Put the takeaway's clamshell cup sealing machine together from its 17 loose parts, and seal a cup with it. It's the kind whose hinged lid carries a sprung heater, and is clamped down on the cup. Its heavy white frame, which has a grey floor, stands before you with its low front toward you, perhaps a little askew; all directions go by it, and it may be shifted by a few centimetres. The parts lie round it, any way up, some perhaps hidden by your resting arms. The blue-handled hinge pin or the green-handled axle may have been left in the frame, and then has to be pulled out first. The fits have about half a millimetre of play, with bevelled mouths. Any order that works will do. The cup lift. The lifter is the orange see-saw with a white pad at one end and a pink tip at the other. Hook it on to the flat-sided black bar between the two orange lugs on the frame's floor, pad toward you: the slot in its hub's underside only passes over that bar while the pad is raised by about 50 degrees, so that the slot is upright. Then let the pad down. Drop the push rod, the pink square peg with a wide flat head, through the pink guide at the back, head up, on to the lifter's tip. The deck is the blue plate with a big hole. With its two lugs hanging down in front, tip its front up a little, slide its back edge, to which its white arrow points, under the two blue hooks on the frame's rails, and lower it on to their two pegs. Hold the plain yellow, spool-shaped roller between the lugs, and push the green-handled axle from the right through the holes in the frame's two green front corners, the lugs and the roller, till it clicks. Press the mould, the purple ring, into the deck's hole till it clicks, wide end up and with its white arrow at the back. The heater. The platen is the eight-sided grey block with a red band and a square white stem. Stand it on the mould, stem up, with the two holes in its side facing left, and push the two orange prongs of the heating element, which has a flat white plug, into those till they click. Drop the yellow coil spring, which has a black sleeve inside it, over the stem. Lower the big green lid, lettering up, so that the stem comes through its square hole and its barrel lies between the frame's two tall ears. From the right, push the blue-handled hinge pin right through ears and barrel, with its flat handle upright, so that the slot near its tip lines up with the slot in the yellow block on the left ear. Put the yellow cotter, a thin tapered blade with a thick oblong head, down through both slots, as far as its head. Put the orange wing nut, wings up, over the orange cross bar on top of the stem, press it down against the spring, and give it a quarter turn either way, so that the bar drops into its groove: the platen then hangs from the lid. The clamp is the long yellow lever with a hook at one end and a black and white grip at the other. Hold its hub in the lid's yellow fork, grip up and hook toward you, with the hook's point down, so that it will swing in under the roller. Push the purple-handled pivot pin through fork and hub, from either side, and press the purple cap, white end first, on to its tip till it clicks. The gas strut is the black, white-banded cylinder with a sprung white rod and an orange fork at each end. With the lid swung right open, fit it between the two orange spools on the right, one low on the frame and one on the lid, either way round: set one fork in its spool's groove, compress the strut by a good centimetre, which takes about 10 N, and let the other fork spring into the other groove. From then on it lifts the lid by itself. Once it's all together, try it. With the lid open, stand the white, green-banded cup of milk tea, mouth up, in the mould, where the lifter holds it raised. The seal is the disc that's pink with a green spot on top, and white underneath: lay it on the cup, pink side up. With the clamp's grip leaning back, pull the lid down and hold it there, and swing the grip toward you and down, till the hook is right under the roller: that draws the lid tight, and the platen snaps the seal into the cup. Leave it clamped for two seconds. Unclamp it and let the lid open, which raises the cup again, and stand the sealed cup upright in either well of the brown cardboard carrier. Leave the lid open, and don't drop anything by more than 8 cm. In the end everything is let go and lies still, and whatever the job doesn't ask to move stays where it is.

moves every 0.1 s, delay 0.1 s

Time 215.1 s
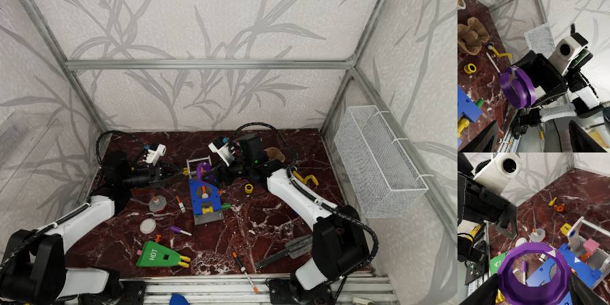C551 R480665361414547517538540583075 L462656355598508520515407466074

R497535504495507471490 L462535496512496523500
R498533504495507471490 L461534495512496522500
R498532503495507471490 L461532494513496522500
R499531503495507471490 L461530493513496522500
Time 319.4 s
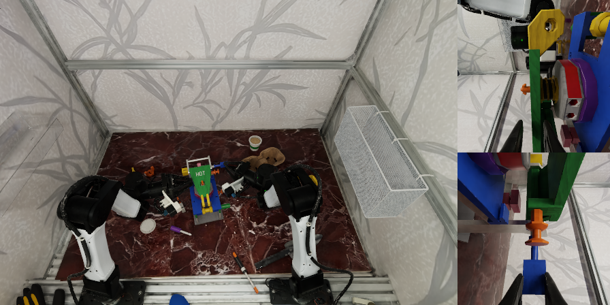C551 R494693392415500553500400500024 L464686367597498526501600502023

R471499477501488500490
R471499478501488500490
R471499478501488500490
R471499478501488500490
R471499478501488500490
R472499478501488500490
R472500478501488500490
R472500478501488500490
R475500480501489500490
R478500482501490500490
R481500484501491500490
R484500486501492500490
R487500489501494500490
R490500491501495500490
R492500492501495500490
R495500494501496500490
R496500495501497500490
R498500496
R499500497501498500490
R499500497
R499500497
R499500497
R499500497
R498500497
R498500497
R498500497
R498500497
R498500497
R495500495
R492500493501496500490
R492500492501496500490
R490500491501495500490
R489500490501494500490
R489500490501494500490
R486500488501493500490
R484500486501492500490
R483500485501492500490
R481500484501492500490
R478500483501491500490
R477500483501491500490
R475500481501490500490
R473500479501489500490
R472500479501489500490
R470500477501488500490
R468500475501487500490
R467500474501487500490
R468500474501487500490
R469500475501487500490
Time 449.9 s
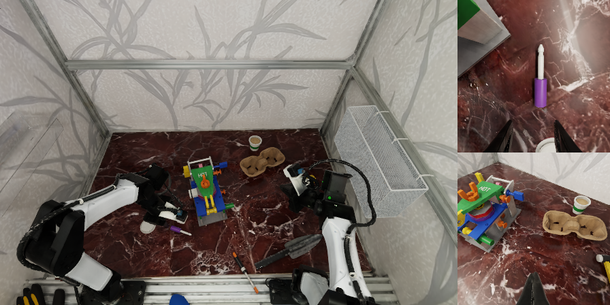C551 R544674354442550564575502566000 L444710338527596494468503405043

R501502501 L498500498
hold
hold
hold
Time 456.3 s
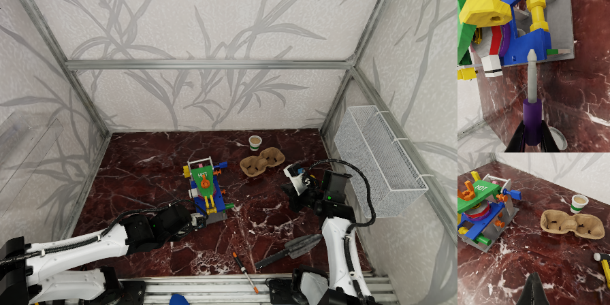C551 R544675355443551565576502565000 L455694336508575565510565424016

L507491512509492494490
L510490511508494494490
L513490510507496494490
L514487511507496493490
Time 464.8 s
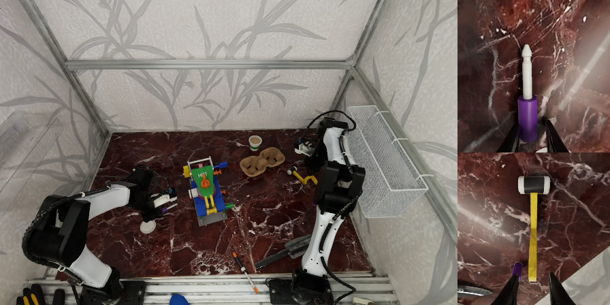C551 R585699386500600499580501559034 L429722349522597513551500414027

L495465498
L490463502505501494514
L485465502508502489514
L481474499510502484508
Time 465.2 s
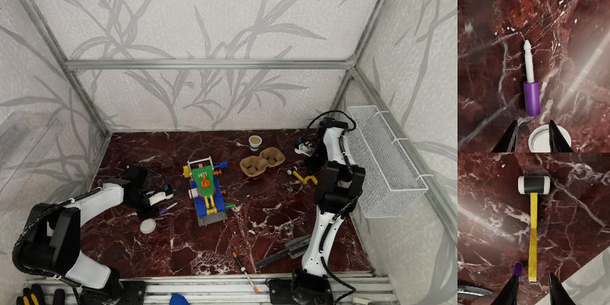C551 R585699386500600499580501559034 L426715349523596515553500415036

L483484496511504481500
L494493494508506485500
L502494497510507484500
L507492500514507483500
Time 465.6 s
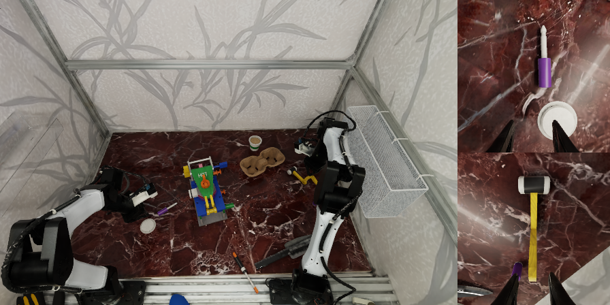C551 R585699386500600499580501559034 L418712347535591522557498418040

L509494498515506481500
L511494499515505482500
L513491504513506487500
L513490507512505490500
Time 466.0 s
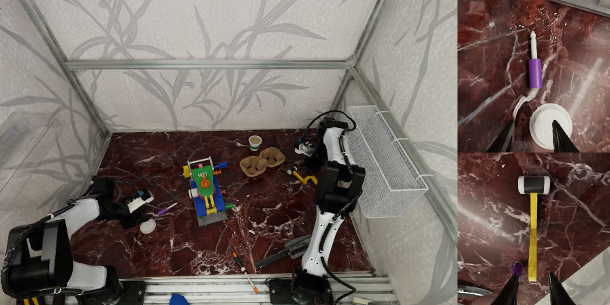C551 R585699386500600499580501559034 L419714344550582528555495416040

L512490509511504492500
L512494507510503492500
L512496506509502492500
L512495506508502492500
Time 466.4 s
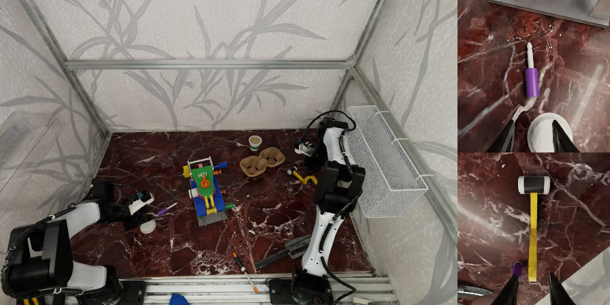C551 R585699386500600499580501559034 L421714345555577532553498415040

L509494506506502494500
L508493506505502495500
L506493504503502496500
L506494502502502496500
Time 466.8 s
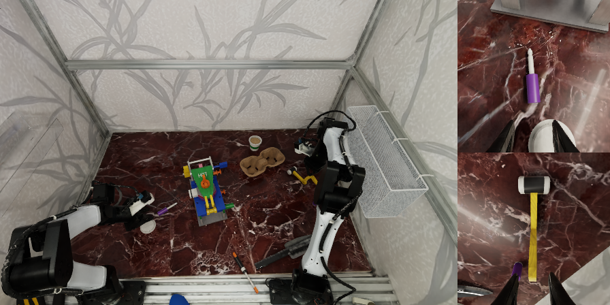C551 R585699386500600499580501559034 L422714346557574536552500415040

L506495501501502497500
L506495501501502497500
L505496501501501497500
L503497502
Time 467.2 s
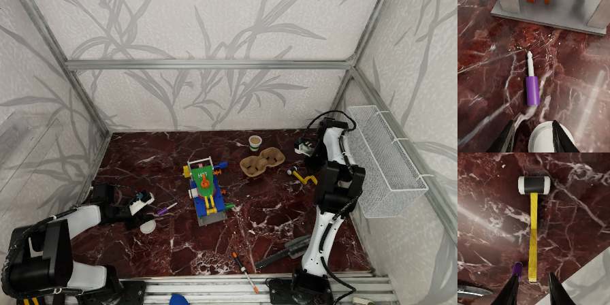C551 R585699386499600499580501559034 L423714346559572536552500415040

L501498502
hold
hold
hold
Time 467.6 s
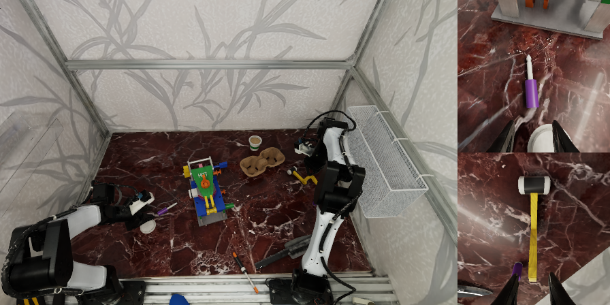C551 R585699386499600499580501559034 L424713347560571536552499414040

hold
L506505505501497501500
L511510508501495501500
L513514509500493501500
L506514507499492502500
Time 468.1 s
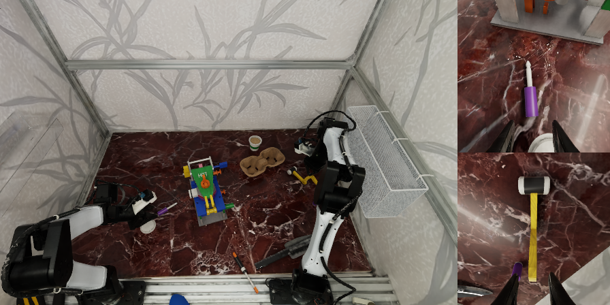C551 R585699386499600499580501559034 L427714348561570537552499415040

L501512510501492503500
L500510511502493503500
L501511509501494503500
L500511508501494503500
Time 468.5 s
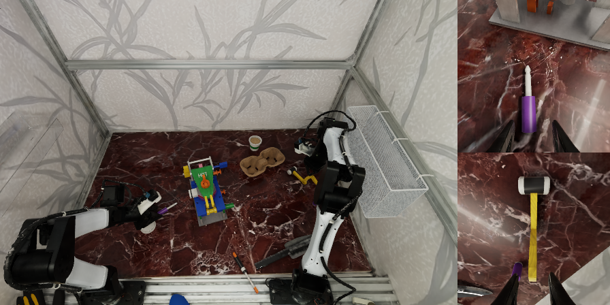C551 R585699386499600499580501559034 L430717349561569539556498417040

L498508506501495504500
L498508505501496504500
L498509505501497504500
L499511505500497504500
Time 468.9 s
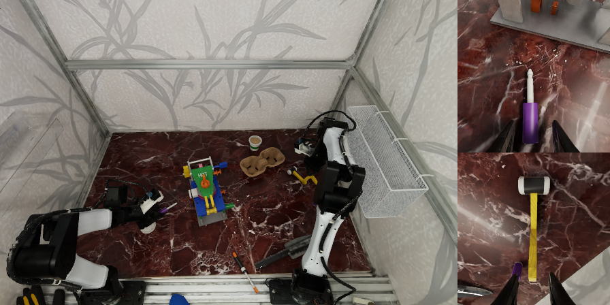C551 R585699386499600499580501559034 L431718351560569541557498418040

L498510503500497504500
L496507502501497504500
L495505502501497504500
L495505501501498504500
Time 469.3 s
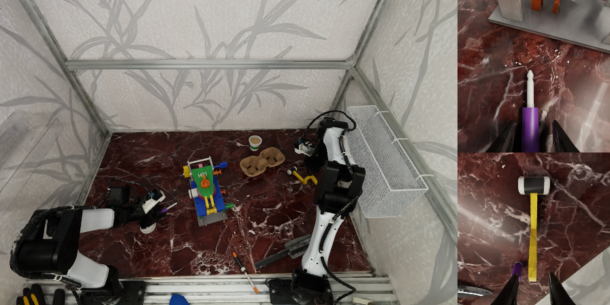C551 R585699386499600499580501559034 L432720352560569541558498418040

L495505501501498504500
L495505501501498504500
L496504500500498503500
L497503500
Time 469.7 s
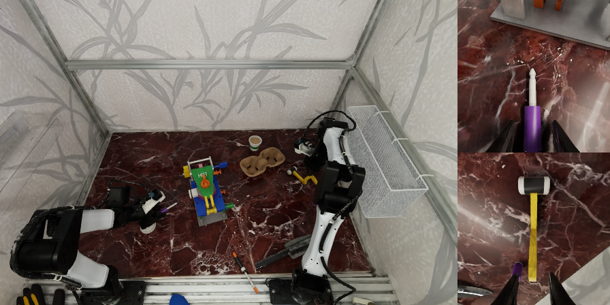C551 R585699386499600499580501559034 L431721352558570542559499419040

L498501500
hold
hold
hold
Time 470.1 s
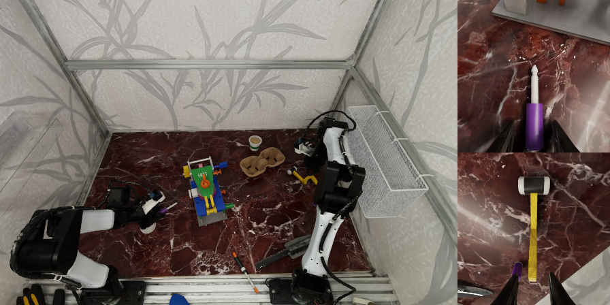C551 R585699386499600499580501559034 L431721352556571542560500420040

hold
L501500500500500500460
L501500500500500500460
L501500500500500500483
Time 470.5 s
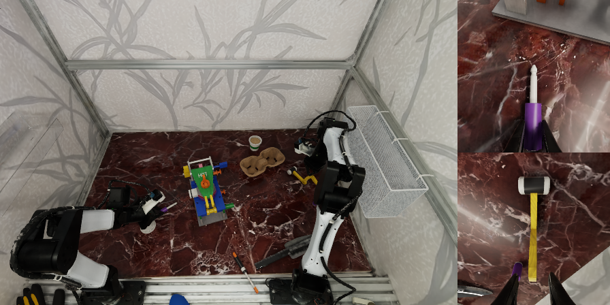C551 R585699386499600499580501559034 L431721352556571542560500420017

L500499500500500500485
L500499500500500500485
L500499500501500500485
hold
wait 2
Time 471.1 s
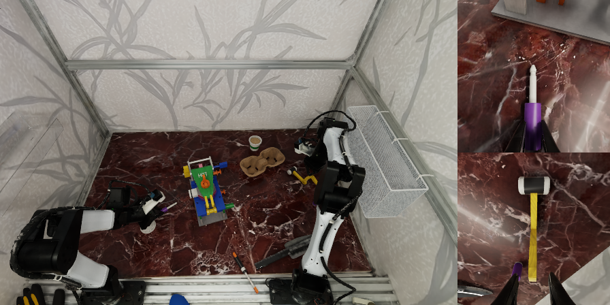C551 R585699386499600499580501559034 L431721352556571542560500420016

hold
L500490500
L500481500
L503468498500501500490
L505459497500502501490
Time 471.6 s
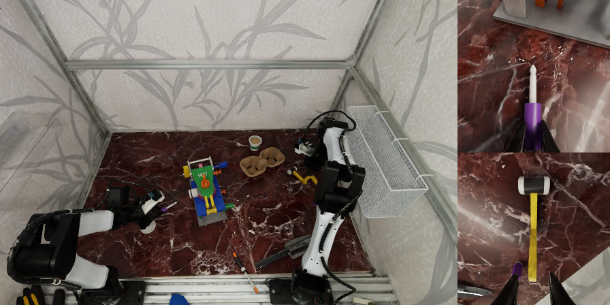C551 R585699386499600499580501559034 L431720351556571543560501420016

L516456490504507503490
L524458481506513505490
L532464472507516506490
L533466472508518507490
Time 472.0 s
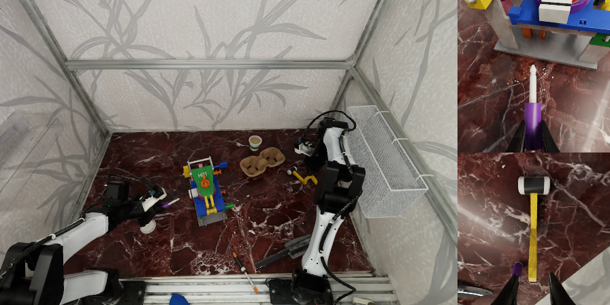C551 R585699386499600499580501559034 L437705348559568543552509415016

L534467475511518508490
L535468479512517508490
L530476489509512507490
L523483498506506505490
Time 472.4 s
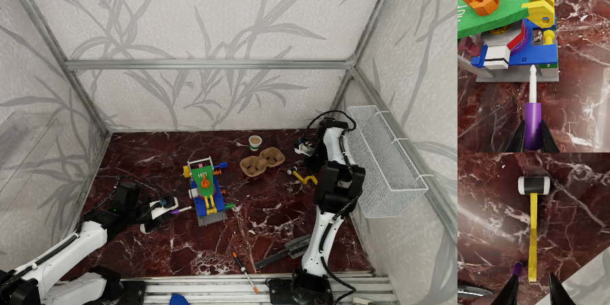C551 R585699386499600499580501559034 L450696339564568537531521407016

L515488506504501503490
L512491508503499502490
L510490509503498501490
L510488511503498500490
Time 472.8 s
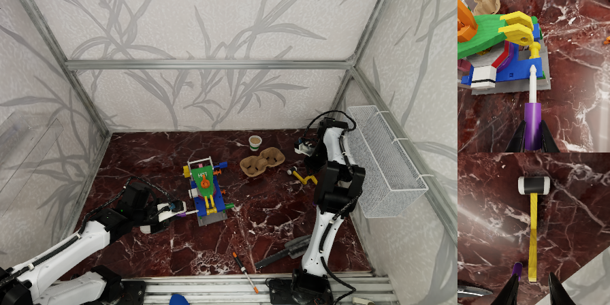C551 R585699386499600499580501559034 L455694337563570535525524406016

L510487513504498499490
L512487514504498498490
L513487514504498498490
L513486514504498498490
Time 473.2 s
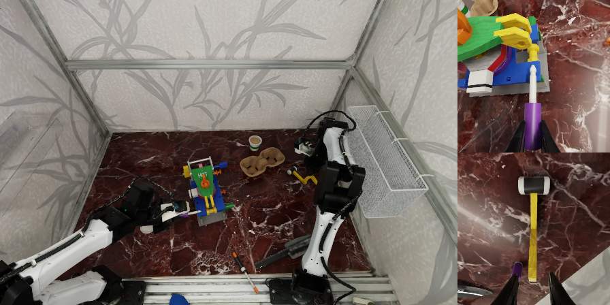C551 R585699386499600499580501559034 L458695337561571534525524406016

L510485514505498498490
L507485513505498497490
L506486512505499497490
L506487512504499498490
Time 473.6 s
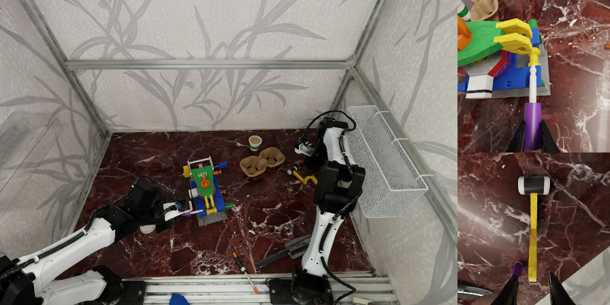C551 R585699386499600499580501559034 L459695337561571535526524406016

L505487511504499498490
L505487511504499498490
L504488509504499498490
L503493506
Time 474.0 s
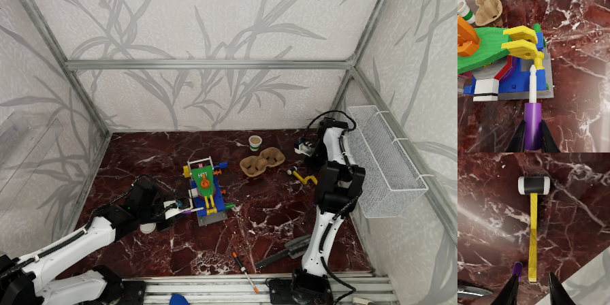C551 R585699386499600499580501559034 L460693339562570537527526407016

L501498503
hold
hold
hold
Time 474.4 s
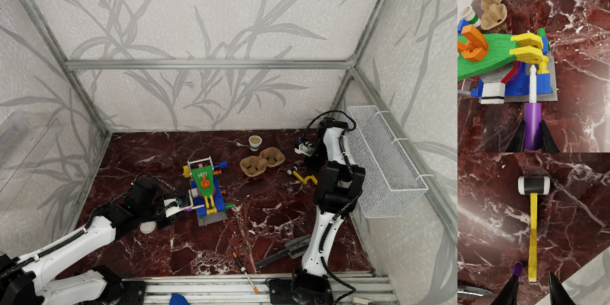C551 R585699386499600499580501559034 L461692340562569538527527408016

hold
R499509500
R498515500
R498520499
R498518499
R498515501
R499513500
